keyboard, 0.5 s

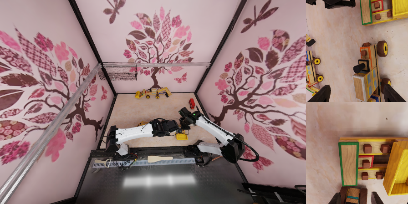R 271 753 340, -5 98 16, 4 17 -99, 36. L 116 656 297, 31 78 54, -10 60 -80, 65. Camera 871, 0 77 64, 100 0 0

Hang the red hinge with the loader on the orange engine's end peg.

R> x1 L> f1 x1
